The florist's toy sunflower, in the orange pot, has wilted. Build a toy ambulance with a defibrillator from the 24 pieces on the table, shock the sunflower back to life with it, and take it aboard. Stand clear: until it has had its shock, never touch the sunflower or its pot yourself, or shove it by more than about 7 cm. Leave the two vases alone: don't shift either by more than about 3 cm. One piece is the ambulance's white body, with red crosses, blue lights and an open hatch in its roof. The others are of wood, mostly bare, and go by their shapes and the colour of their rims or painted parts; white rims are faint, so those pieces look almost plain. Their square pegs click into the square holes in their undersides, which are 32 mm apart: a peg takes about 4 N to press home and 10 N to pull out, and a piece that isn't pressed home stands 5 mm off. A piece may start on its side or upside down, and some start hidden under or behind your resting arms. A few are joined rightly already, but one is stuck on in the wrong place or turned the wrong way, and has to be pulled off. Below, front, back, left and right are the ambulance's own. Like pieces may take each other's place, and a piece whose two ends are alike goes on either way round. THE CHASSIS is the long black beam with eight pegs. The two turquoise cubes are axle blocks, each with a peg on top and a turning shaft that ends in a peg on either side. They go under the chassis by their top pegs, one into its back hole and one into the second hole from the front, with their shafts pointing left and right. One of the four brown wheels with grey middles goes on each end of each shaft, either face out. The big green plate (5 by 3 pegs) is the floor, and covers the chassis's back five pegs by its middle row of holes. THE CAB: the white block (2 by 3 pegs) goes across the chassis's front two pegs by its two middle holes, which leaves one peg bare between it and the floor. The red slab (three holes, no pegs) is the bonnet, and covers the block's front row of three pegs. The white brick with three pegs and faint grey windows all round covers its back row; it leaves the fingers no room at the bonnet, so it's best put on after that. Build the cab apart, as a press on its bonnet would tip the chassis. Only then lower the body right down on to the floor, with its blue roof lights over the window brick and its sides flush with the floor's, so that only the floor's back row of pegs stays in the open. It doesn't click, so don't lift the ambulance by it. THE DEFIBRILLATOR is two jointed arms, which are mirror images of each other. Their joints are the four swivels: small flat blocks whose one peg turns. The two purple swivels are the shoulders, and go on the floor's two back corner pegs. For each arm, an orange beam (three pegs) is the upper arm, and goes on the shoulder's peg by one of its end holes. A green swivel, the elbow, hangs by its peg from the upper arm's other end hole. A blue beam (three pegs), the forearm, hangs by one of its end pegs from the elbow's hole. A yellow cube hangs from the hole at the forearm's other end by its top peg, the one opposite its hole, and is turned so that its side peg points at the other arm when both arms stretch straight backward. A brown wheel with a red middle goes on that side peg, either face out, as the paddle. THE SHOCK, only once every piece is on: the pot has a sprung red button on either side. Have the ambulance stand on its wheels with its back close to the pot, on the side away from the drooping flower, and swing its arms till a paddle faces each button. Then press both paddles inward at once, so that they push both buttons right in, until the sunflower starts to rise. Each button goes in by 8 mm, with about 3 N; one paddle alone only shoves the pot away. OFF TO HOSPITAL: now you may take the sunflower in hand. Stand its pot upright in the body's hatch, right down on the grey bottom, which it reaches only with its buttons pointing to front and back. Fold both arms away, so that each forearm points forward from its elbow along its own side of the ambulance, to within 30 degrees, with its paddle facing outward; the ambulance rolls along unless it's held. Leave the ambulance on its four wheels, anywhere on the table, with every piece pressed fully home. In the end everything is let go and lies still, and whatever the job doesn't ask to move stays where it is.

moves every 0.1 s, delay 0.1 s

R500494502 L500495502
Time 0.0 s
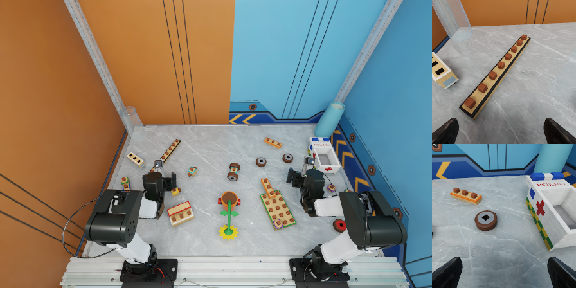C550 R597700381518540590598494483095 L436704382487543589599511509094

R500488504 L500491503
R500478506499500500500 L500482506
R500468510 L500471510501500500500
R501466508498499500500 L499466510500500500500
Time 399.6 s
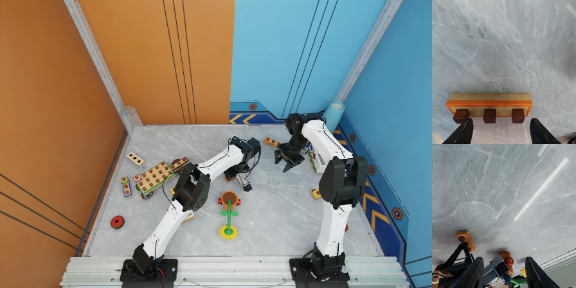C550 R568686374476596487550501413047 L518712382486597522413499451063

L499503499
hold
hold
L500500500501500500460
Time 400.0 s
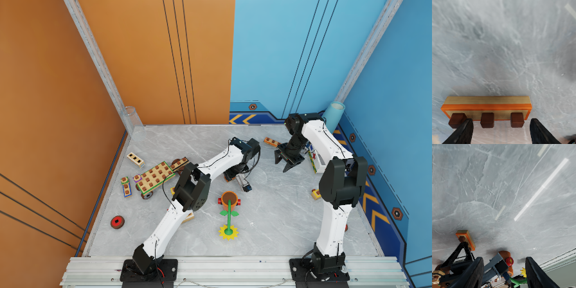C550 R568686374476596487550501413047 L518713382486597522413499451063

L500500500501500500460
L500500500501500500460
L499500499500500500460
L500500499500500500460
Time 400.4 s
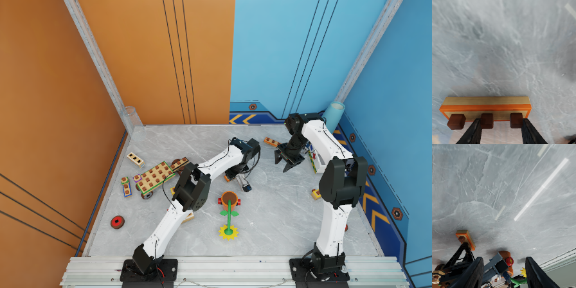C550 R568686374476596487550501413047 L518713382486597522413499451045

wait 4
L499492499
L499485499
L497468495
L494452493
L489435487
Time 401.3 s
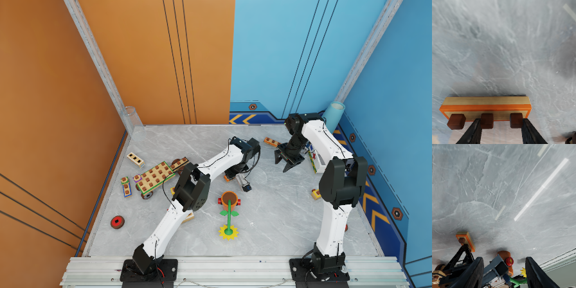C550 R568686374476596487550501413047 L517710381485597521413497451045

L483421480
L468416478503494498490
L457415479504490497490
L440436484503482497490
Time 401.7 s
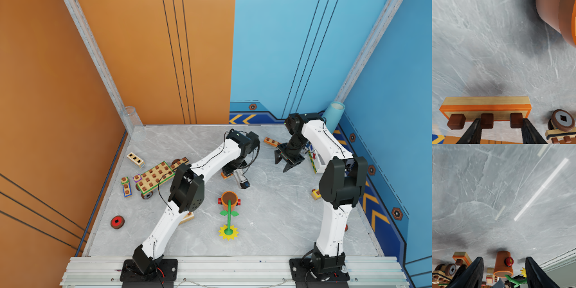C550 R568686374476596487550501413047 L511692376485597521414497449045

L428460489501476499490
L424480494500472500490
L428487499502471499490
L431487500504471498490
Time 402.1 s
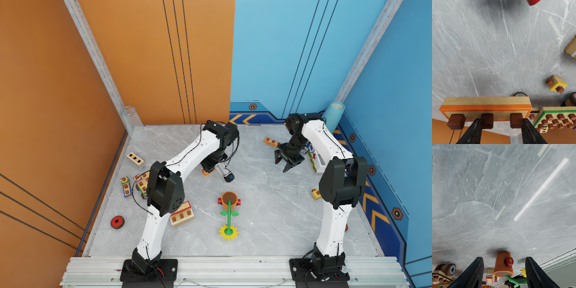C550 R568686374476596487550501413047 L486686374477597512431493428045

L433483502506471496490
L434481503507471496490
L434482502507472497490
L434485501506472498490
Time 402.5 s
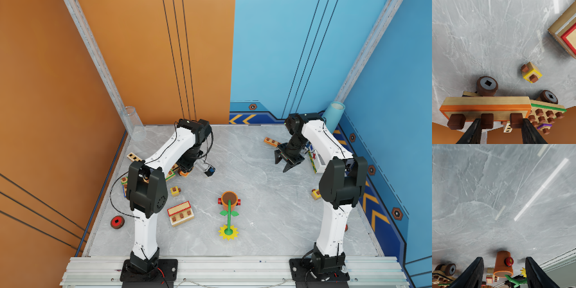C550 R568686374476596487550501413047 L462685374475597506456494410045

L434486500505472498490
L434486501505472498490
L434486500505473499490
L435486498505473499490
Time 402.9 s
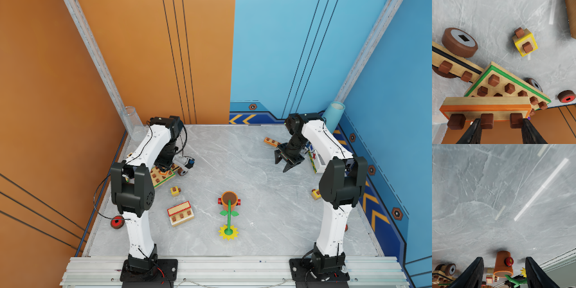C550 R568686374476596487550501413047 L438685375474597499485495401045

L435486498504473499490
L435486499504473500490
L435487501504473500490
L435491502502473500490
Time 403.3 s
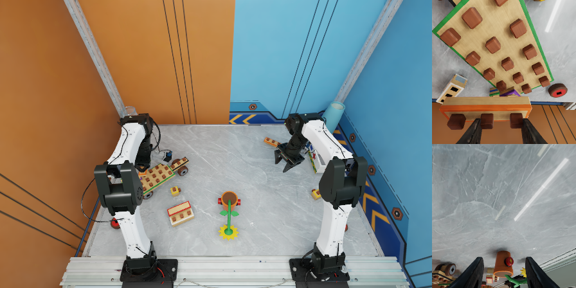C550 R568686374476596487550501413047 L418683375475597495511498401045

L435494500501473499490
L442504504500476499490
L450512507500479499490
L472524508500487499490
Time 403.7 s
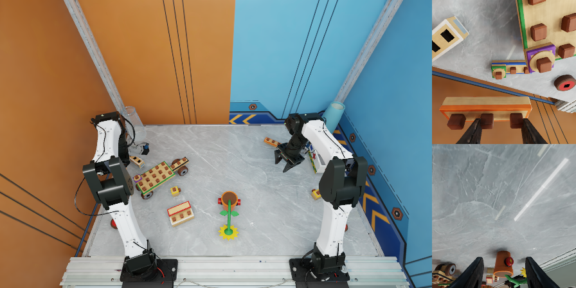C550 R568686374476596487550501413047 L395685376477597489539499408045

L488532508500493499490
L500526506
L502521507503499500490
L502511508504499501490
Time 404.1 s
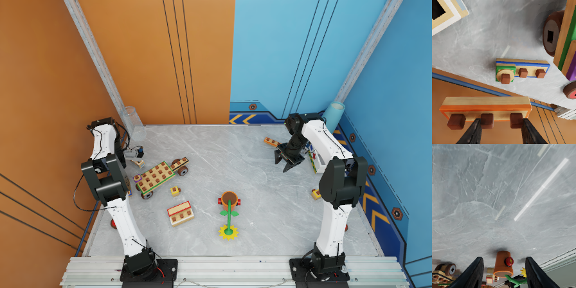C550 R568686374476596487550501413047 L389695376479596484546495411045

L502503507504499501490
L502496507504499501490
L503494506503499500490
L503494504
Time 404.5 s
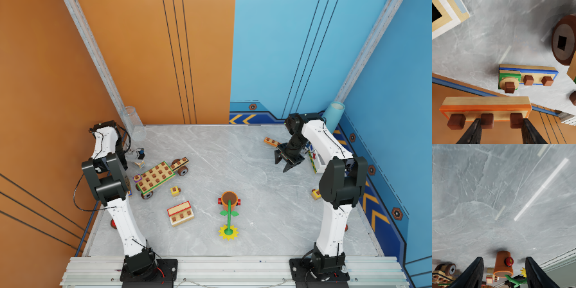C550 R568686374476596487550501413047 L389698377478596485546497411045

L503494503
L503494503
L503494503
L504494503
L503494503
L503494503
L503494503
L503494503
L503494503
L502494503
L502495502
L501496501
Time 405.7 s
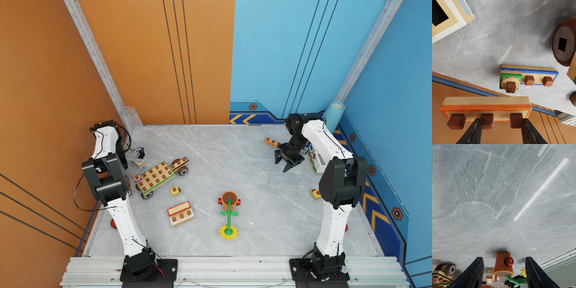C550 R568686374476596487550501413047 L389697378478596486547498412045

L501498500
L501498500
L501498500
L501498500
L501498500
L501498500
L501498500
L501498500
L501501501501498500490
L500504501502496500490
L500506502502495500490
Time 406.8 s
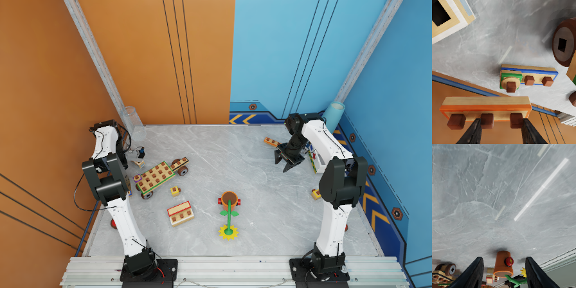C550 R568686374476596487550501413047 L389697378478596486548498412045

L500509502502494499490
L500512501502493499490
L500512501501494499490
L500511500500496499490
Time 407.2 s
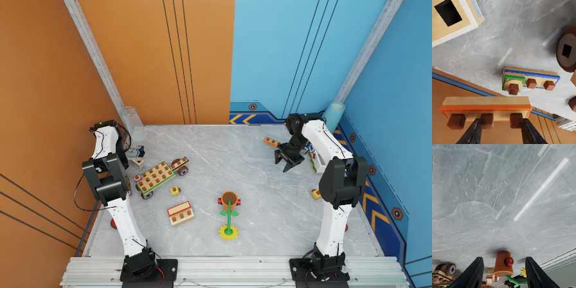C550 R568686374476596487550501413047 L389698379478597487553500415045

L499509500
L499509499
L499509499
L499509499
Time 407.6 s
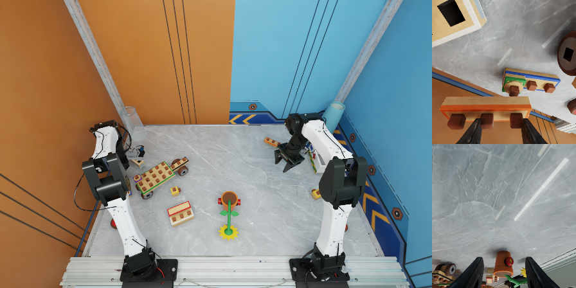C550 R568686374476596487550501413047 L389698379478597488554501416045

L499509499
L499509499
L500509499
L500509499
L499509499
L499509499
L499509499
L500509499
L499509499
L500509499
L500509498
L500509498
L500509498
L500508498
L500508498
L500507499
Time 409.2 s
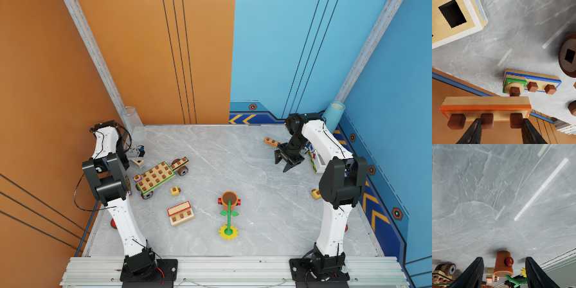C550 R568686374476596487550501413047 L389699379479597488554501416045

L500505499
L500503500
L500502500
L500502500
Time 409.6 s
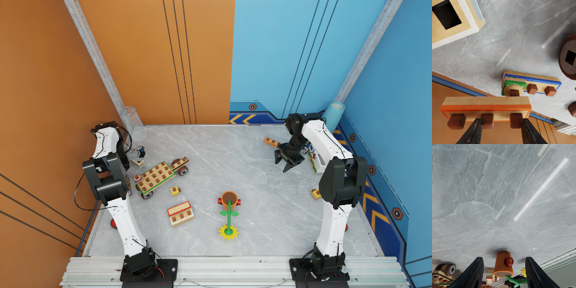C550 R568686374476596487550501413047 L390700379479597487554500416045

L500502500
L500502500
L499502499
L498503498
L498502498
L498502498
L498501499
L498501499
L498501499
L498501499
L498501499
L498501498
L498501498
L498501498
L498500499
L498500499
L498500499
L498500499
L498500499
L498500499
L498500499
L498500499
hold
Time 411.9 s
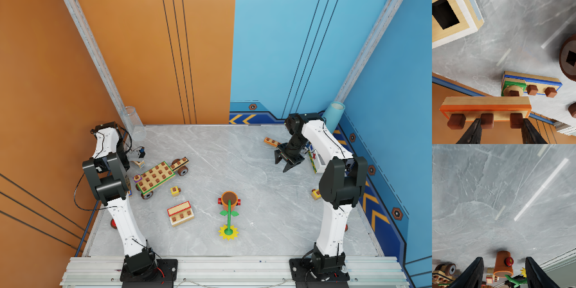C550 R568686374476596487550501413047 L389701379479597487554500416045

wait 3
L500503500
L500505500499500500490
L500508499498500499490
L501510499
L501510499
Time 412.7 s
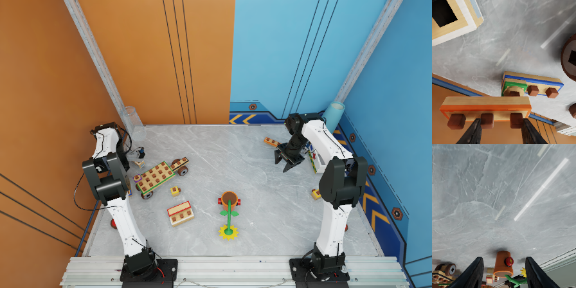C550 R568686374476596487550501413047 L389702379480597485554499416045

L501509499
L501511499499500499490
L502512499
L502512499
L502512499
L503517499498499497490
L504522499497499497490
L505528499497499495490
L506533499496499495490
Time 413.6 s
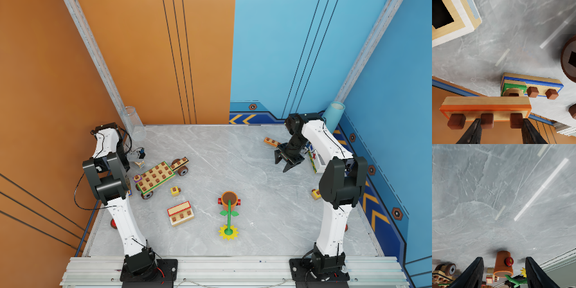C550 R568686374476596487550501413047 L389703379480597485554498416045

L506525499497499495490
L506523498497499495490
L506523497497499495490
L504517498498499497490
L503511498498500498490
L501505498499500499490
L500500498499500500490
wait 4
L500501499500500500517
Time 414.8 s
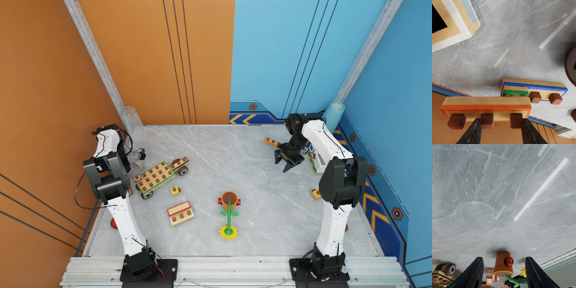C550 R568686374476596487550501413047 L389705379481597485554497416045

L500501499500500500517
L500501499500500500516
hold
hold
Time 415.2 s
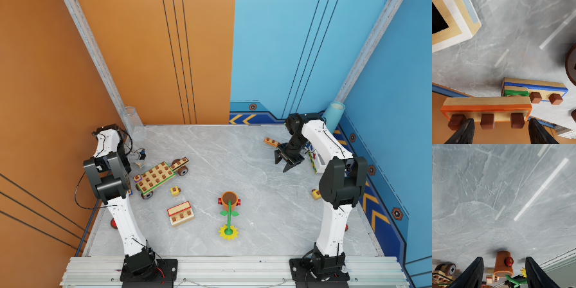C550 R568686374476596487550501413047 L389705379481597485554498416061

hold
L501489501
L502479503501500501500
L505465507503496501500
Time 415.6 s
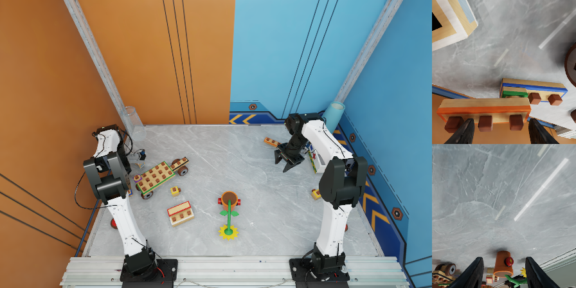C550 R568686374476596487550501413047 L389705379481597484554497416061

L509454511504491502500
L512464512507479502500
L515481511508468501500
L518499508508459498495
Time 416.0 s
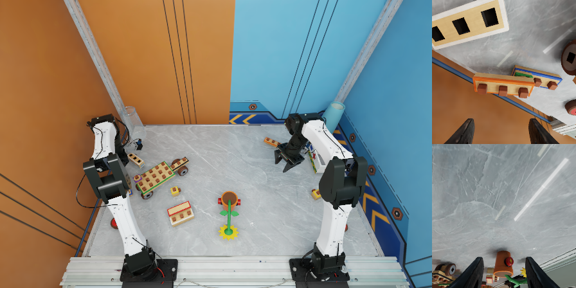C550 R568686374476596487550501413047 L390692383480597491566507425061

L516504511510455498495
L514502515512452498500
L514499519513451499500
L514498522513451499500
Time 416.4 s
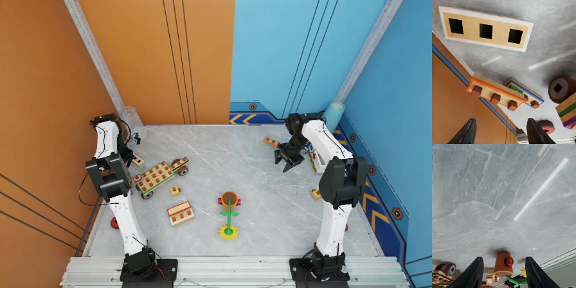C550 R568686374476596487550501413047 L393694385485598490589509455056

L515500521513451498500
L515501520512451497500
L514500520512450496500
L513500521511450496500
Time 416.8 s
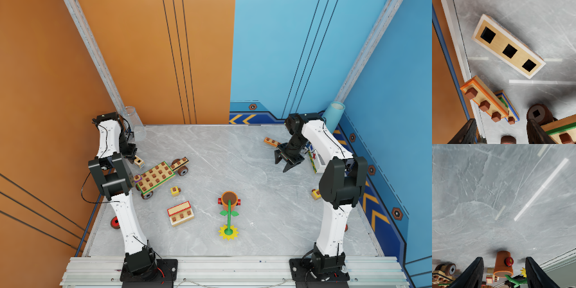C550 R568686374476596487550501413047 L396695390490599495599510506056

L513500523511450496500
L513499523511450495500
L514499523510450495500
L513505522508453495500
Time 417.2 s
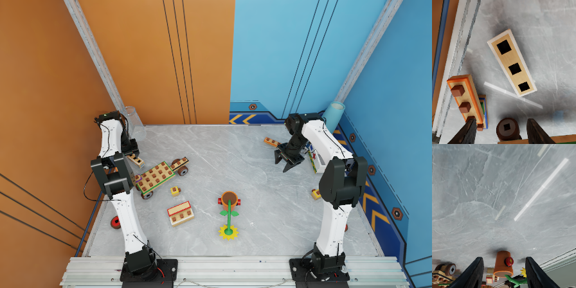C550 R568686374476596487550501413047 L399696395496600499586504551056

L512511521505457495500
L509518516501469496500
L507521511498480497500
L505513507499489498500
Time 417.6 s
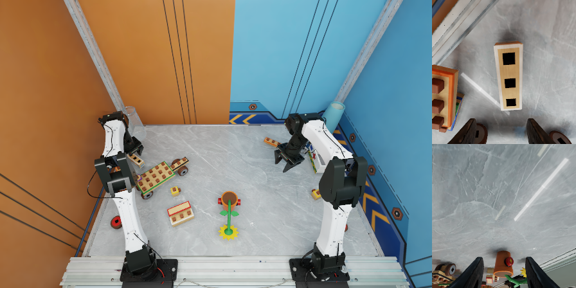C550 R568686374476596487550501413047 L401701399499600500566500575056

L505504505500494499500
L504496505502497500500
L503495505
L503495505
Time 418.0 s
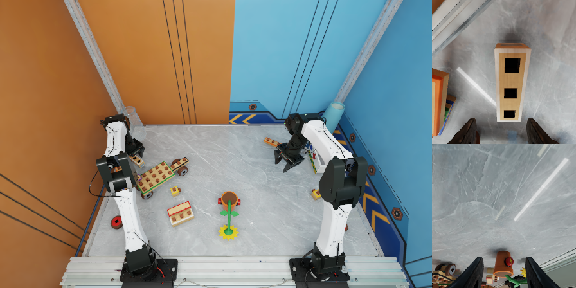C550 R568686374476596487550501413047 L402704399501600498561501579056

L503495505
L503495505
L503495505
L502495505
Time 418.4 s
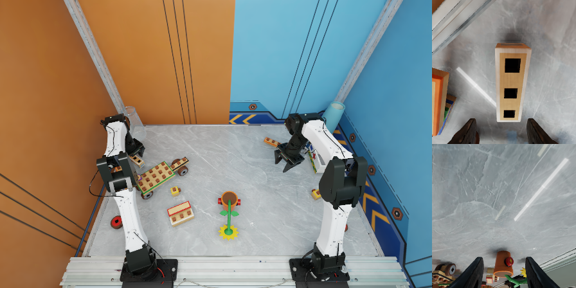C550 R568686374476596487550501413047 L402704399501600498561501580056

L502495505
L502495505
L503496504
L503496504
L502496504
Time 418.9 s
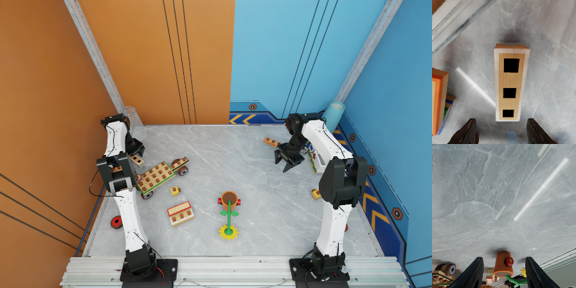C550 R568686374476596487550501413047 L402704399501600499561500580056

L502496503
L501496503
L501498502
L501498502
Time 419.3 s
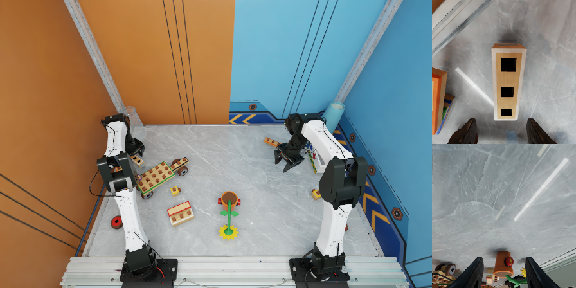C550 R568686374476596487550501413047 L402704400501600499560500580056

L501498502
L502498502
L501498502
L501498502
L501498502
L501498502
L501498502
L504504502
L506509501499500500500
L507515500
L506515500
L504514500
L502510501
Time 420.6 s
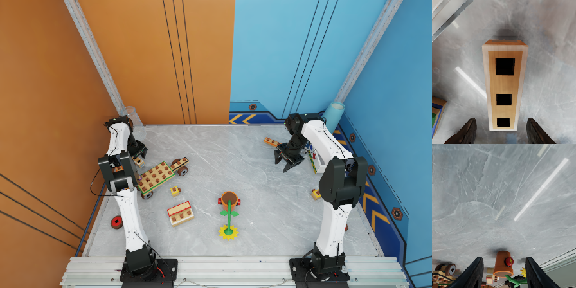C550 R568686374476596487550501413047 L404710399502600496561502579056

L501504503
L501505502
L501503501
L501502502
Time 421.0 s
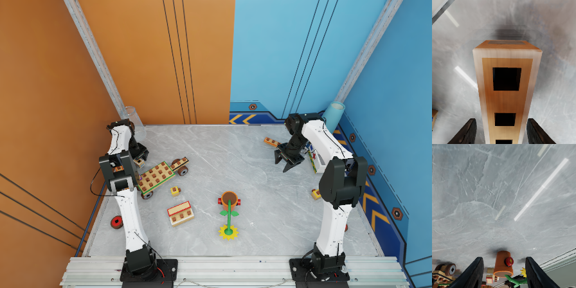C550 R568686374476596487550501413047 L404714399502600497561501580056

L501501501
L501499501
L501496501
L501493501
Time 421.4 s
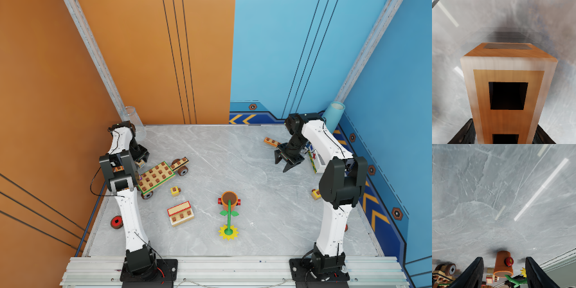C550 R568686374476596487550501413047 L404716399502600497561501580056

L501492501
L502492500
L502492500
L502492500
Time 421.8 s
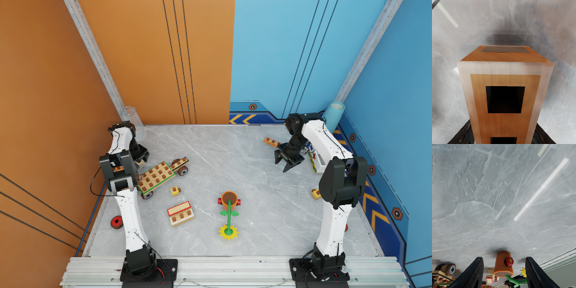C550 R568686374476596487550501413047 L404716400502600497560501580056

L502492500
L502492499
L502492499
L502492499
L502491499
L502491500
L501491500
L501490500
L501490500
L501490500
L501490500
L501490500
L501490500
L501490500
L501490500
L501490500
L501490500
L501491501
L501491500
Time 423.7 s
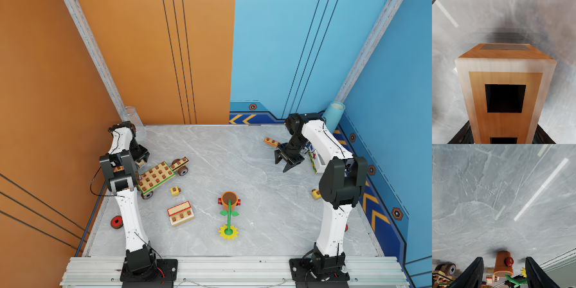C550 R568686374476596487550501413047 L404716400502600497560501580056

L501492500
L500492500
L500491500
L500490501
L500490501
L500490501
L500490501
L500490501
L500491501
L500492501
L500495500
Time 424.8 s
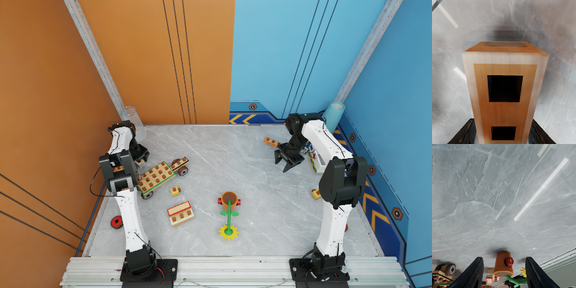C550 R568686374476596487550501413047 L404715400501600498560501580056

L500498500
hold
hold
hold
L500499500500500500460
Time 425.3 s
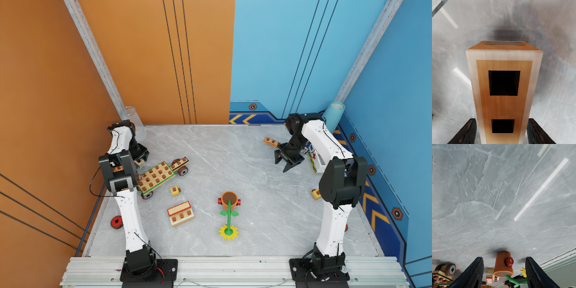C550 R568686374476596487550501413047 L404714400501600498560500580056

L500499500500500500460
L500499500500500500463
L500499500500500500470
L500499501500500500470
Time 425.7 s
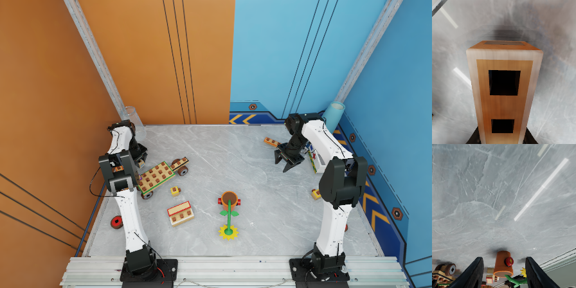C550 R568686374476596487550501413047 L404714400501600498560501580031

L500499501500500500470
hold
hold
hold
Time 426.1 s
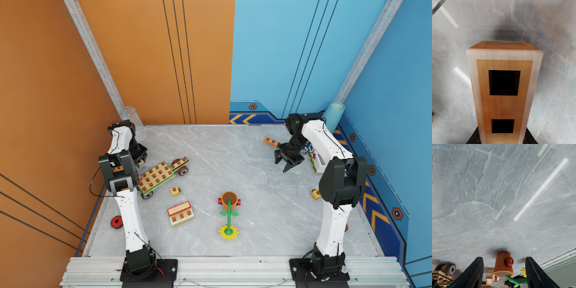C550 R568686374476596487550501413047 L404714399502600498560501580031

hold
hold
L500502500
L500503500
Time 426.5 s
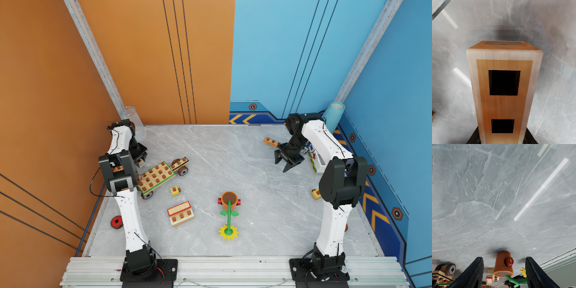C550 R568686374476596487550501413047 L404713400501600499560500580031

L500503500
L500503500
L500503500
L500503500
L500503500
L500503500
L500503500
L500503500
L500503500
L500502500
L500503500
L500503500
L500502500
L500503500
L500503500
L500503500
L500503500
L500503500
L500495499
L500487499
L502470493
L504456486
L509445472
L512434464500501500490
